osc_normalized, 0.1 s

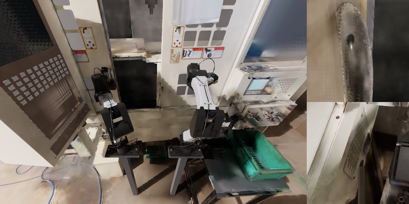R 226 -313 437, 40 -64 -65, -91 -35 -21, 4. L 344 295 465, 99 -6 -9, -6 -100 0, 12. Camera -408 -1 869, 78 1 -62, 1 -100 0

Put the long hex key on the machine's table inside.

[0.037, 0.047, 0.045, -0.020, -0.008, 0.063, 1.00, 0.000, 0.000, 0.000, 0.000, 0.006, 0.000, 1.00]
